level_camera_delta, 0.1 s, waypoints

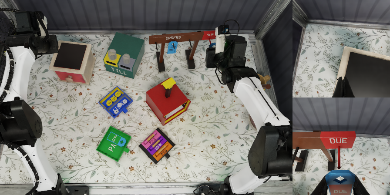R 269 734 516, -7 59 80, 100 -1 9, 36. L -376 752 550, -6 81 58, 99 0 11, 0. Camera 928, 1 92 40, 100 -1 0

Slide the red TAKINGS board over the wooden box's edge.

R500500500499500499496 L497513501498499501500
